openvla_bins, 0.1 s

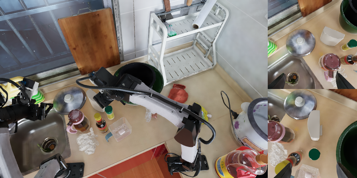R -138 33 733, -43 13 89, 66 -64 41, 69. L -380 61 651, 20 -17 96, 96 21 -16, 78. Camera 875, -1 -55 -83

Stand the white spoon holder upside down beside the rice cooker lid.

128 128 128 128 128 128 194 128 128 128 128 128 128 217
